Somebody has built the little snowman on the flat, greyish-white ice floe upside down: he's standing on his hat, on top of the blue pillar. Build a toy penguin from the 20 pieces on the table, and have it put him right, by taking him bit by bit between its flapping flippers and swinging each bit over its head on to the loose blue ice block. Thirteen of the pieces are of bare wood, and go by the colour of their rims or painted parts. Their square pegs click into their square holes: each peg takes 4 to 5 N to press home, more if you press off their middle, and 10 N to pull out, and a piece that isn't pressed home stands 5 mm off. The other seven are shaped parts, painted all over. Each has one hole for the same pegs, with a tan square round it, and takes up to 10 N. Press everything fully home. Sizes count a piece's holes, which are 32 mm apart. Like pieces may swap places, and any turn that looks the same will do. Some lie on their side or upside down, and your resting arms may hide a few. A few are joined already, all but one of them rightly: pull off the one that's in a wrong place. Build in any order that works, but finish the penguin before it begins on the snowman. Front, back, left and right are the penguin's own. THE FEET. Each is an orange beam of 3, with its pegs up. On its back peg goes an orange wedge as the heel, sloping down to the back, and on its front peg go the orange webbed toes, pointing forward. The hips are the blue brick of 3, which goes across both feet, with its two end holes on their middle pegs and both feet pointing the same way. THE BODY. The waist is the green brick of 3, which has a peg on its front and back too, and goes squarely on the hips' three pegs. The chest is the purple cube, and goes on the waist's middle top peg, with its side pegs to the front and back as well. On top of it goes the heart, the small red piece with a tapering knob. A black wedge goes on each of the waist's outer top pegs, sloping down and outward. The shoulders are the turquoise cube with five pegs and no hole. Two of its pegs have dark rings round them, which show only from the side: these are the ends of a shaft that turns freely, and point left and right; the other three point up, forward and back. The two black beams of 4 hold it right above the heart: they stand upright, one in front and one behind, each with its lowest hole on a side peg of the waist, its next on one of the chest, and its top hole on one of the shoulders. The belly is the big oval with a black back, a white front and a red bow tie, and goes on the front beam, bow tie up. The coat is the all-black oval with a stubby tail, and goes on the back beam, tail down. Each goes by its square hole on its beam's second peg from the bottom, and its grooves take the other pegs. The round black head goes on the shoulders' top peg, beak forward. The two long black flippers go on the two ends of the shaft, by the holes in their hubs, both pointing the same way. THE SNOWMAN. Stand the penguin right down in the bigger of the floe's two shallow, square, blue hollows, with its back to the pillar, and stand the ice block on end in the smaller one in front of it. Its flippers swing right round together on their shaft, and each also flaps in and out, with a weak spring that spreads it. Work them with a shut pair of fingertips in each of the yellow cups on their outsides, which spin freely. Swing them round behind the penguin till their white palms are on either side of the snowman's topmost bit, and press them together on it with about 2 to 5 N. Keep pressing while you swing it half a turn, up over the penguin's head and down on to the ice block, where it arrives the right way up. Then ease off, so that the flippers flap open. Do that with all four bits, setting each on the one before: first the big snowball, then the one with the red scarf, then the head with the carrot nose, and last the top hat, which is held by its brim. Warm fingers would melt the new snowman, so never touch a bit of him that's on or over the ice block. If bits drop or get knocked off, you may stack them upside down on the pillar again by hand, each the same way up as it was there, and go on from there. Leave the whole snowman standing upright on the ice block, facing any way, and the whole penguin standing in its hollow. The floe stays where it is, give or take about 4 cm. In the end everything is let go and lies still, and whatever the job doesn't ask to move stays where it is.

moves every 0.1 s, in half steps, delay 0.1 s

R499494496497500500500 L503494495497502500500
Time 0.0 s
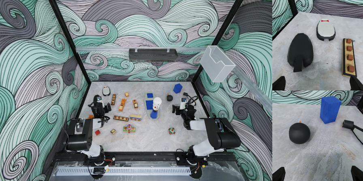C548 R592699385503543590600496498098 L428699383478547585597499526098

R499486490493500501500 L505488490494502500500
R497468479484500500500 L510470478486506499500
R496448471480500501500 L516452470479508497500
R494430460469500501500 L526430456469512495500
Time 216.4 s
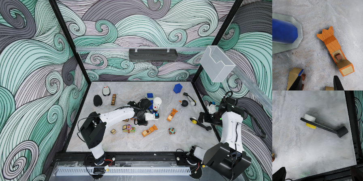C548 R620677336507597524597499474095 L515692344534594510503510401047

L415474512489524496513
L423474511486526493513
L428474515485526492507
L436484518487526488508
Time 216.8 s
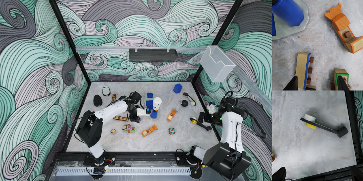C548 R620677336507597524597499474095 L501691351534594505499506400059

L443500520487526485508
L445516519486524483500
L467508502488522486500
L476510503493520485500
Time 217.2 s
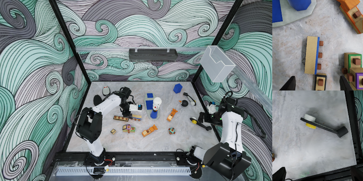C548 R620677336507597524597499474095 L489693359538592500495502400067

L481512503496518483500
L480520504494516481500
L480522504494512484500
L493522495494512487500
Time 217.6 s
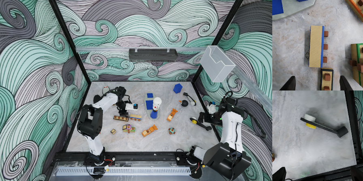C548 R620677336507597524597499474095 L484696363542591498491502400067

L506520489494512487500
L511518488495510488500
L509516487494508490500
L509510487494508490500
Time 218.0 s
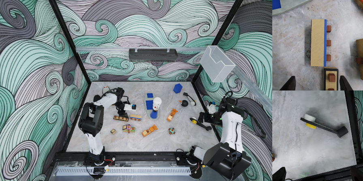C548 R620677336507597524597499474095 L482702365545589496488502401067

L511508485495506491500
L513508481493506492500
L514510480493506492500
L516508481493506492500
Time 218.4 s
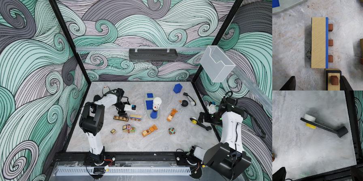C548 R620677336507597524597499474095 L482704366546589497487503401067

L514504480492504494500
L513498478492504494500
L513496478492504494500
L512496477492504494500
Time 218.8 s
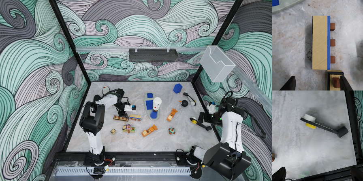C548 R620677336507597524597499474095 L482705366546589497487503401067

L512496477492504494500
L510496475491504492500
L512494477492504494500
L512494477492504494500
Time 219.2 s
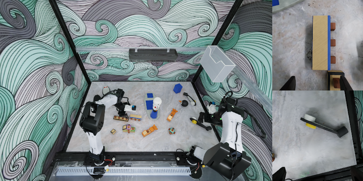C548 R620677336507597524597499474095 L482706366546589497487504401067

L512492477490506495500
L509492477490504495500
L509492477490504495500
L509492477490504495500
L510492475490504495500
L516500476490504495500
L517508477490504495500
L523520478490504495500
L526528478493504495500
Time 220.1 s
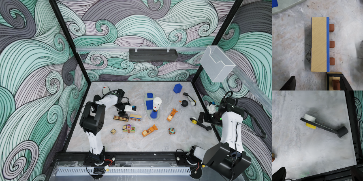C548 R620677336507597524597499474095 L483706366547588497487503401067

L524524482493502495500
L522518486495500494500
L521514490496500495500
L518514487496500495500
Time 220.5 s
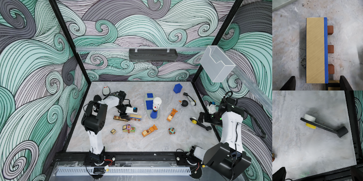C548 R620677336507597524597499474095 L485710364547588495486502401067

L517514486495502497500
L515516487495500497500
L516516488
L515514487
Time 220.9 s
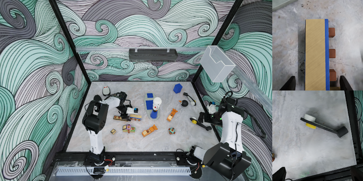C548 R620677336507597524597499474095 L487713364548588495486502401067

L511512488
L507508486
L504506486
L504506486494502500500
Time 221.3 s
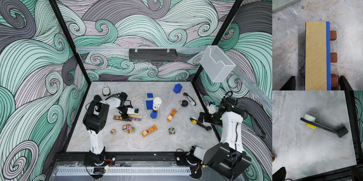C548 R620677336507597524597499474095 L488713364548587496486503401067

L504506486
L504506486
L504506486
L504506486
L504506486
L502504487
L501504489
L499502493
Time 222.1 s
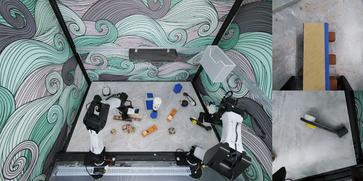C548 R620677336507597524597499474095 L489714363549587495486502401067

L499502493
L499500493
L499500493
L499500493
L499500493
L499500493
L499502493
L498500494
L498500494
L498500494
L498500494
L498500494
L498500494
L499500496
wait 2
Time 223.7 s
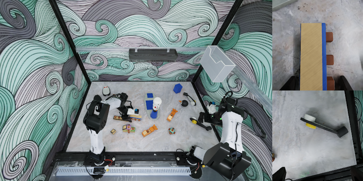C548 R620677336507597524597499474095 L489714362549587493485500401067

hold
hold
R492500499503498497500 L500500503500500500460
R484500500505498493500 L498500501500500500460
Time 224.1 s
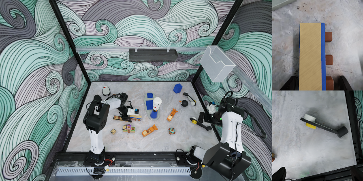C548 R620677336507597524597499475095 L489714362549587493485500401058

R465498496509494487500 L500488503501500502460
R451500492514494480500 L501476504503500500460
R438500490522494476496 L501456504503498500460
R433498489529496472500 L503436503504498499460
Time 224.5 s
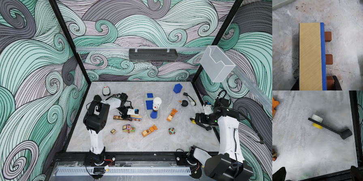C548 R612676335511595530598494482095 L488714361548587492485498401043

R459498496521504479500 L505436509507498499490
R462496499527508482495 L516416510515490495490
R459496501534512484495 L522402507518484493490
R466500500528508486500 L519414507516486494490
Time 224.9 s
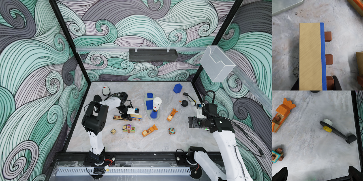C548 R600675334517588545598485490089 L489708360548587492487498401043

R472492501533514492500 L523414499518480490490
R478488506537520494500 L528418492516472488490
R467496505534512494500 L531420489518470487490
R461490504543514500492 L539408493523466478490
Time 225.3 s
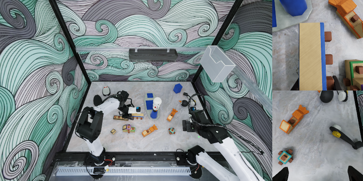C548 R590675332516580558598483496088 L492698356551586499494502400043

R460484506549518505492 L541406496525460471490
R477486507541520507500 L532428504522466476490
R480484507542522512500 L535424504521466469490
R475486508546522513500 L537418503521462463490
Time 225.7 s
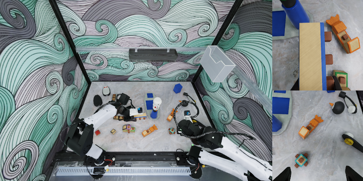C548 R579674331510569572599488497080 L497689349557581511508507401043

R449488502550510518493 L538412489519462455490
R446488505552510524493 L539396487521462448490
R451480508552512532493 L537400491518462442490
R448474510551510541500 L533410490514464440490
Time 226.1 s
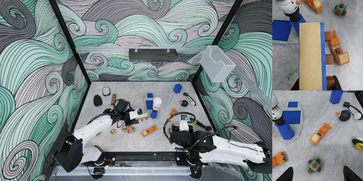C548 R569675329503556583600496499073 L500683342567571522524507403043

R443472510548506546495 L533426492513468441490
R438474508546502547500 L533432498513472444490
R436474505540500550500 L541438517513476451490
R432474504539498551500 L549442532517480459490
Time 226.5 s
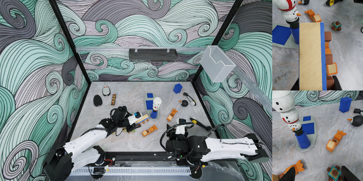C548 R559674329491540591599516502067 L503682334576558529536499407043

R432472504533496553494 L551442543519484467490
R432472501530496553494 L548448546519488473490
R432468501526494557494 L534444542520490477490
R429464498521494558500 L523440536521492479490
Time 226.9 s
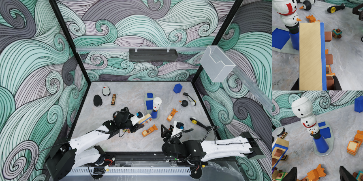C548 R548675328478525594592538511061 L509684336578554531540495409043

R432462498517492559500 L518434530521492479490
R431462496513492560500 L515438527520494480490
R434464494508490562500 L514440525518494481490
R432464492502488564500 L512442524520494483490
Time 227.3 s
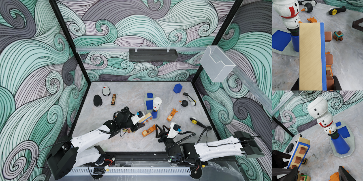C548 R538674328469512594579558519059 L510683337579552533541495409043

R438464496498486562500 L512444524518494484490
R445466497497484558500 L512444524518494484490
R464470502500488545500 L512444524518494484490
R475478511499492533500 L512444524518494484490
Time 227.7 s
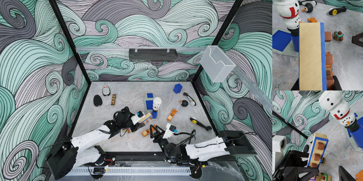C548 R527672327461505592562575523059 L510683337579552533541495409043

R483484517500496521500 L512444524518494484490
R486488520500496516500 L512444524518496484490
R483492517499496511500 L512442524517496483490
R486492512501496510500 L513444521517496483490
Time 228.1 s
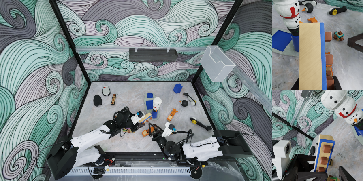C548 R525671329459501591555580523059 L510683337579552533542495409043

R486490512499496508500 L513444521517496483490
R486490515501498507500 L513444521517496483490
R486490517501498507500 L514444522518496484490
R486492517 L512442524518496484490
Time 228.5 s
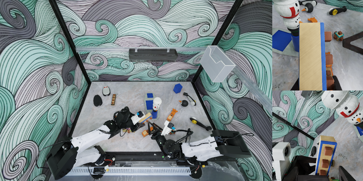C548 R524671331458501591553581524059 L510683337579552534542495409043

R489492512 L513446521518496484490
R491490508 L510446521517496486490
R493490504 L510448521517496486490
R493492504 L510448521517496486490
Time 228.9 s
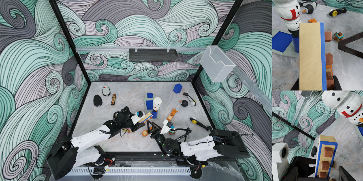C548 R523671332458501591553581524059 L510683337579551534542496409043

R495492504 L511448519517496486490
R495492504 L511448519517496486490
R495492504 L510450521517496486490
R495492504 L511450519517496486490
R495492504 L510450518517496486490
R495492504 L510450518515496487490
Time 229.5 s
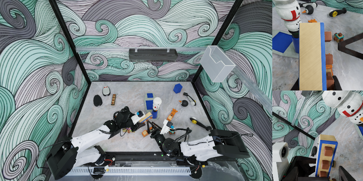C548 R523671332458501591553582524059 L510682337579550534542496409043

R495492504 L510452518515496487490
R497494503 L510452518515496487490
R500496503 L509452519515496487490
L510452518515496487490
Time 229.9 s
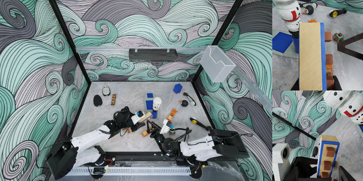C548 R522670333458500591551582524059 L510682337579550534542496409043

L510452518515496487490
L510452518515496487490
L510452518515496487490
L510452518515496487490
L509454516514496488490
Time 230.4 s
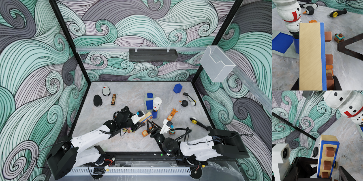C548 R522670333458500591551583524059 L510682338579549535542497409043

L508460512512498490490
L505470509508500491490
L505482506505500493490
L504486505
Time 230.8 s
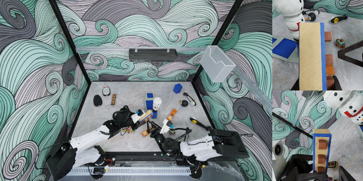C548 R522670333457500591551583524059 L511678339581545538543499410043

L503488503
L503492503
L501492502
L501492502
L501492502
L501492502
L501492502
L501492502
L501492502
L501492502
L501492502
L501494502
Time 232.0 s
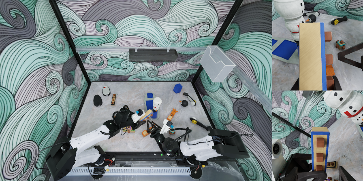C548 R522670333458500591551583524059 L511677340581544539543499410043

L501496502
L502496499
L502496499
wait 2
R497500508
R492500515
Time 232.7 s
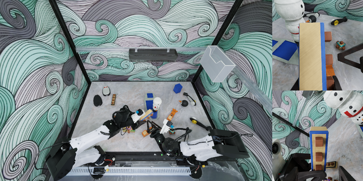C548 R522670333458500591551583524059 L511677340582543539543499410043

R489500520
R482500519
R480500517499496498500
R482498513
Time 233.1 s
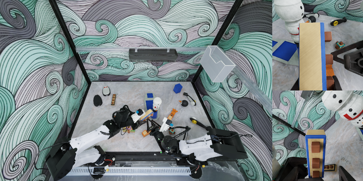C548 R522670336459500591552582524059 L511676340582543538543499410043

R484500512
R484504512
R483508514
R487508509
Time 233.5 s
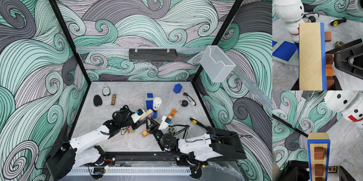C548 R521669339458499591551583524059 L511676339582543538543499410043

R487508503
R489506499
R492506499
R492506499
